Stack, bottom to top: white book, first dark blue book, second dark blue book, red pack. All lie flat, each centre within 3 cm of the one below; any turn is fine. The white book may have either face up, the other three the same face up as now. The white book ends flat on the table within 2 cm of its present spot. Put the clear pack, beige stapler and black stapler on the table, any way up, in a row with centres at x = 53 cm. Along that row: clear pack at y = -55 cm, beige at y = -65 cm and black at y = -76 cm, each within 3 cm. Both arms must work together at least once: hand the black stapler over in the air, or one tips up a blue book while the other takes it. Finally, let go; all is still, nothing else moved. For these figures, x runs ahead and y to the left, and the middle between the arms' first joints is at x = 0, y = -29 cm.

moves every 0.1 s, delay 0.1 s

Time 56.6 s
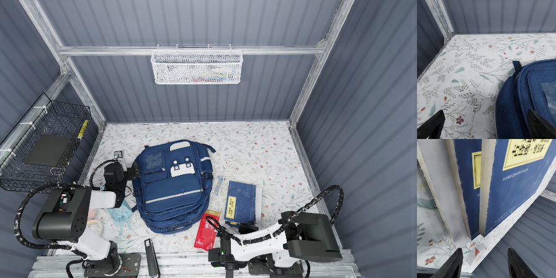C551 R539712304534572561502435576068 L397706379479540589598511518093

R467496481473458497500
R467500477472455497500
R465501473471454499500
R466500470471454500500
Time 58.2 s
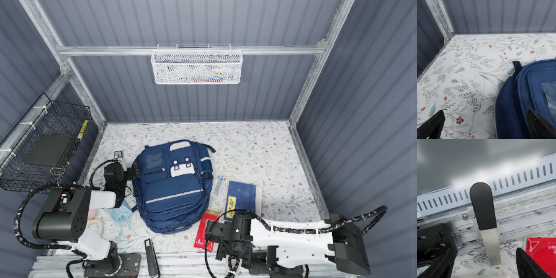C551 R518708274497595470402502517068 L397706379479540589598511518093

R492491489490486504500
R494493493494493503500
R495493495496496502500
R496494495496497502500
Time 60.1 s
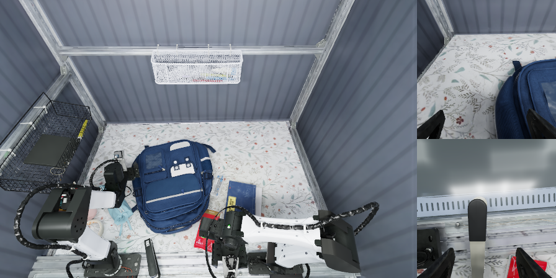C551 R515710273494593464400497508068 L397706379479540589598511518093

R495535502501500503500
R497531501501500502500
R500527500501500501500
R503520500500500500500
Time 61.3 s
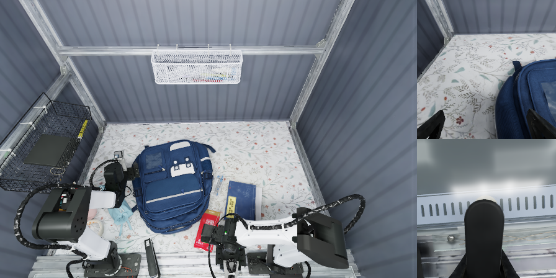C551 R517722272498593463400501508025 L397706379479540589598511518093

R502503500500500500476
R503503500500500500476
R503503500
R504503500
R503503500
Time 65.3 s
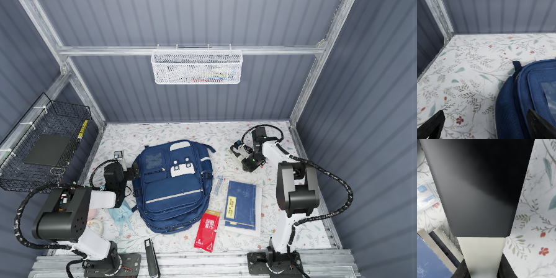C551 R546713379479596519582507556022 L397706379479540589598511518093

R562493577508549496490
R561493573510545496490
R559492572512541496490
R545493560513529496490
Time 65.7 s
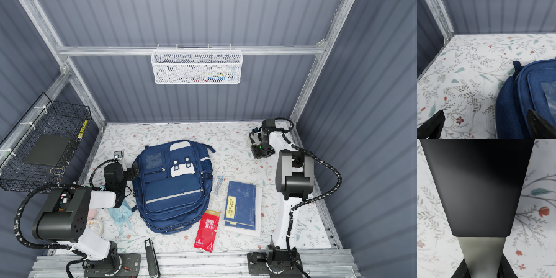C551 R566719400494596526599503512022 L397706379479540589598511518093

R531493552514519497490
R517494537513509497490
R509493531513504497490
R505490526511502497490
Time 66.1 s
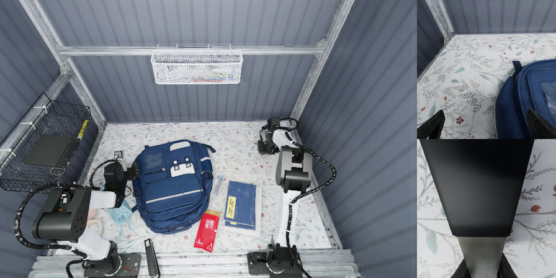C551 R571723404497596528600503502022 L397706379479540589598511518093

R505491521509502497490
R505492518508502497490
R505491517508502497490
R505491517508502497490
R505491517508502497490
R505491517508502497490
R505491517508502497490
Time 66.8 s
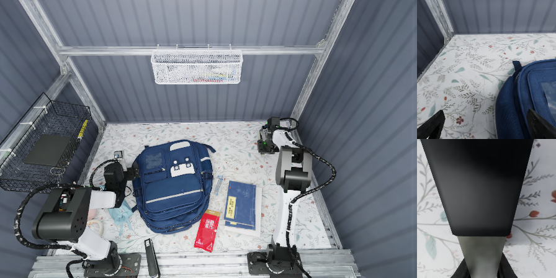C551 R571723406497595530600502502022 L397706379479540589598511518093

R504491516507501497490
R503492513506501498490
R502493510504500499490
R501494507503500499490
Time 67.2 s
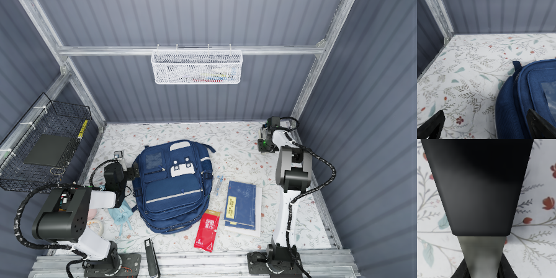C551 R572722408499594534600501501022 L397706379479540589598511518093

R500495505
R500495504
R499495504
R499495503
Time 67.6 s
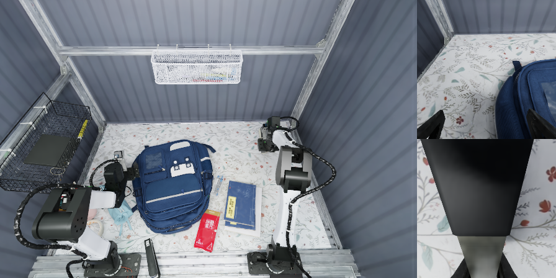C551 R572722409500594535600500501022 L397706379479540589598511518093

R499496503
hold
hold
hold
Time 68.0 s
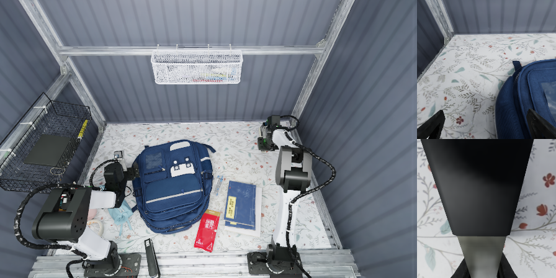C551 R572721410500593536600500501022 L397706379479540589598511518093

R500501498
R500501498
R500501498
R500501498
R500501498
R500501498
R500501498
R499504484492500501490
R499507469484500501490
R499504458477500500490
R500499453473500500490
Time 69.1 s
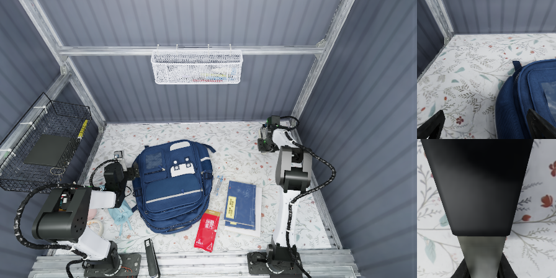C551 R572721403499597524600501501022 L397706379479540589598511518093

R502498457474500499490
R502499459475500499490
R502504468480500499490
R503508476485499499490
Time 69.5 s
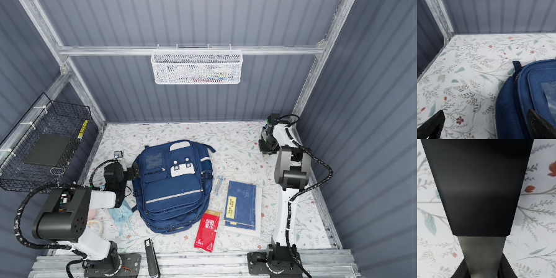C551 R572720398500600509600500500022 L397706379479540589598511518093

R502510485490499500490
R502511492495499500490
R502509494496500500490
R502507493497500500490
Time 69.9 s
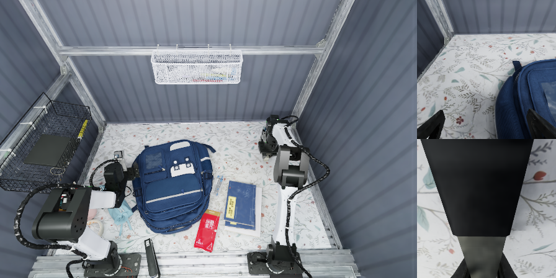C551 R572722396500600504600500500022 L397706379479540589598511518093

R502507493497500500490
R502506493497500500490
R502506492496500500490
R502507491496499500490
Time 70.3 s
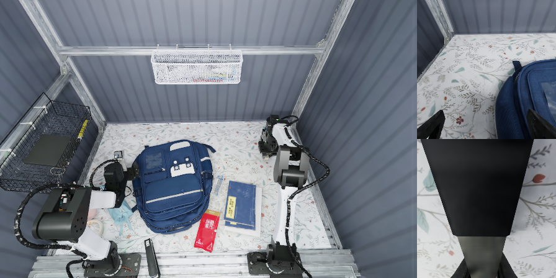C551 R572722397500600505600500500022 L397706379479540589598511518093

R502506491496499500490
R501506491496500500490
R501506492496500500490
R501505493497499500490
R500503494
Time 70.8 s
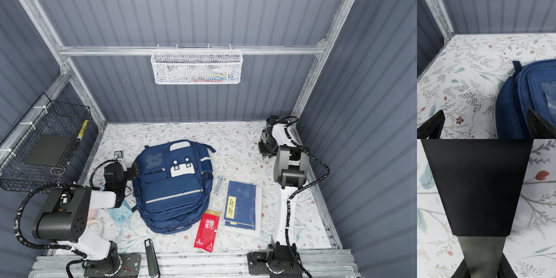C551 R572724395500600502600500501022 L397706379479540589598511518093

R500501496
hold
R500498500
R500498500
R500498500
R500498500
R500498500
R500498500
R500498500
R499498500
R499498500
R500498500500500500534
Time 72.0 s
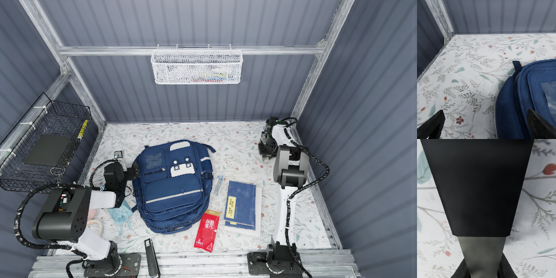C551 R572724395500600502600500501022 L397706379479540589598511518093

R500498500500501500534
R500498500500501500527
R500498502
R500498502
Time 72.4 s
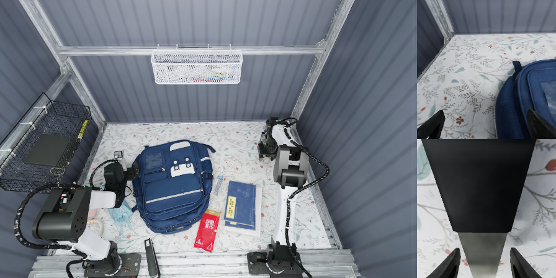C551 R572724394500600500600500502054 L397706379479540589598511518093

R500498503
R500498503
R500490495498501500500
R499482487494501501500
R497465489497502500500
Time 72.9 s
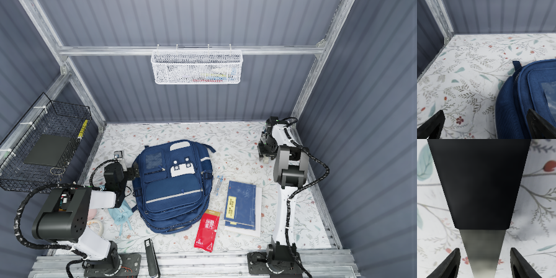C551 R572721393500600499600500501054 L397706379479540589598511518093

R495451495501503500500
R488451496508505499538
R481452497513506499538
R467467481513508499520
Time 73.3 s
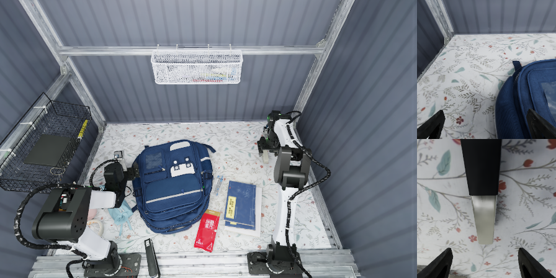C551 R571709392500600504600500498091 L397706379479540589598511518093

R458482472511509500500
R451497456508510501500
R448503451506512501500
R447505444506513501500
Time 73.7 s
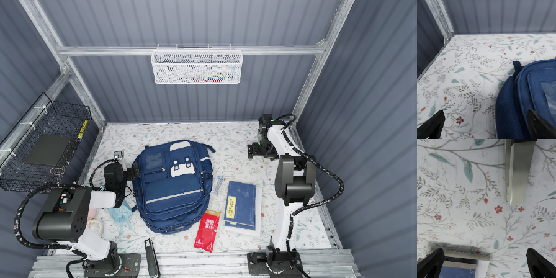C551 R555705376500600508600500493092 L397706379479540589598511518093

R446504443506514501500
R447506440506515500500
R448507440505516500500
R450510439504517500500
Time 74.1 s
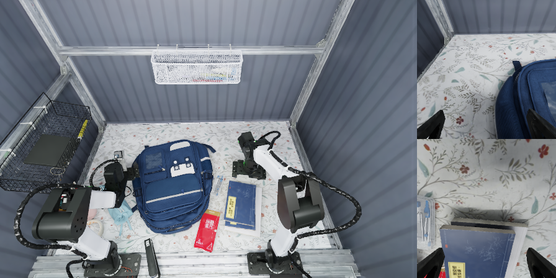C551 R536706353501600510599500486092 L397706379479540589598511518093

R451511438504518500500
R453513438504518500500
R453514438505518500500
R454515439505518499500
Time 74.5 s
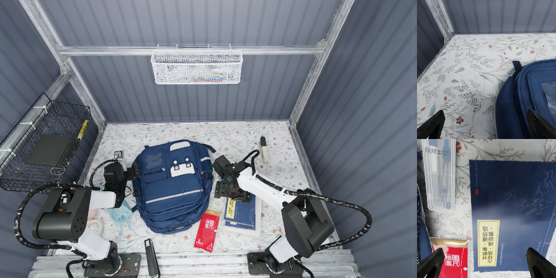C551 R515709328503599512598500479092 L397706379479540589598511518093

R454516439505518499500
R456516443505515499500
R460519446504512498500
R470517462503506497500
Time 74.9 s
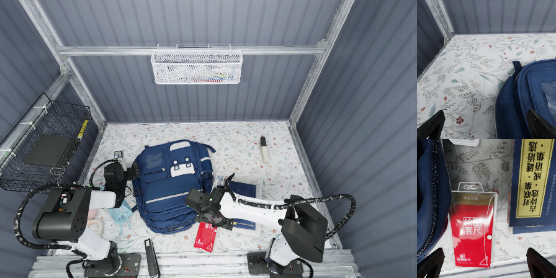C551 R501712308504599514597500475092 L397706379479540589598511518093

R475510476503501498500
R485505492503501500500
R494504501503502499500
R500505503503502498500
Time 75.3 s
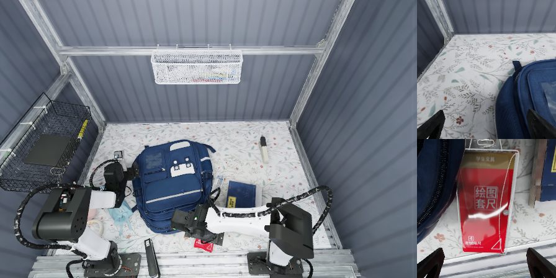C551 R495713302503599514597500475092 L397706379479540589598511518093

R501506503503501498500
R501506503503501498500
R501506502502501498500
R501505502
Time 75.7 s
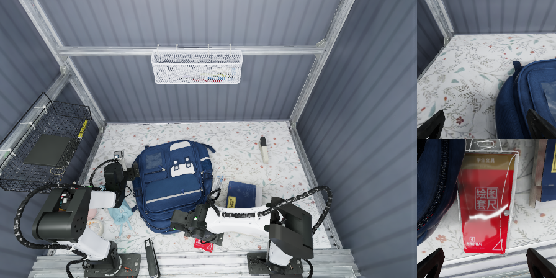C551 R495714302504599515597500474092 L397706379479540589598511518093

R502504501
R501502501
hold
R502501499
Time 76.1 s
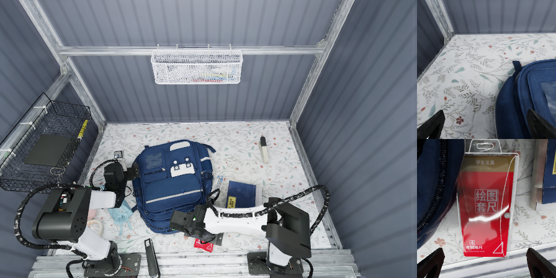C551 R495714303505599516597500474092 L397706379479540589598511518093

R502501499
R502501499
R502501499
R502501499
R502501499
R502501499
R502501499
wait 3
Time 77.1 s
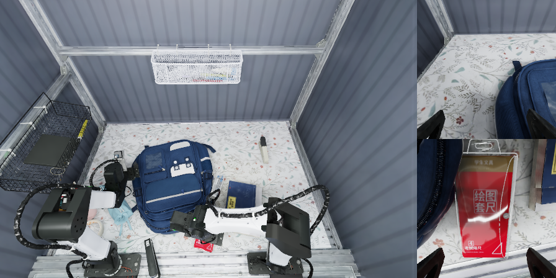C551 R495715303505599516597499474092 L397706379479540589598511518093

hold
R496503501501500501500
R491507503501500503500
R491514504
R492519504
R497518503500500500500
R501513502500500499500
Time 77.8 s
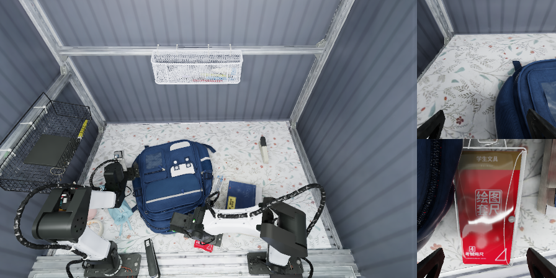C551 R494720303505599516597499474092 L397706379479540589598511518093

R500507503
R499503503
R496503503
R494505503501500502500
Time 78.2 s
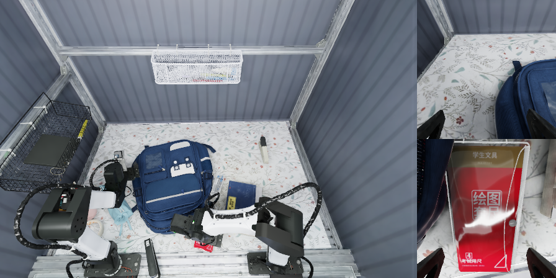C551 R494721303505599516597499474092 L397706379479540589598511518093

R494508504
R494511504
R496513504
R498515503
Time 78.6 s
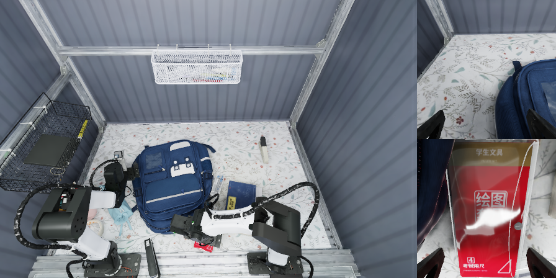C551 R494724303505599516597499474092 L397706379479540589598511518093

R500512503500500500500
R502508502
R502506502
R503506501
